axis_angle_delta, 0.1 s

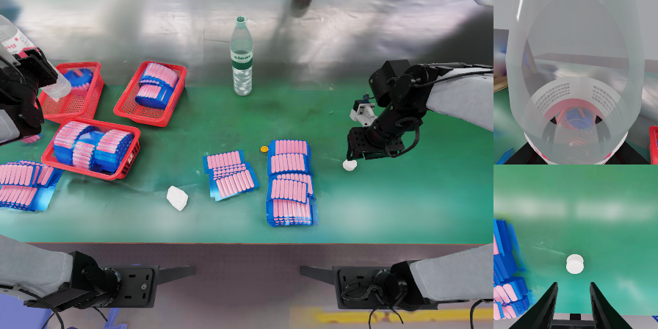R 301 -293 63, -2 -1 -100, 5 -100 1, 46. L 496 525 207, 91 40 -13, 40 -92 -1, 57. Camera 58 -6 553, 41 1 -91, 0 -100 -1

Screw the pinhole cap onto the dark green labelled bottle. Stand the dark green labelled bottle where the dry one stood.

right position: 0.0 0.0 0.0; gripper: 4.6
left position: 0.3 2.2 -3.1; rotation: -0.31 -0.48 0.82 2.1; gripper: 5.2
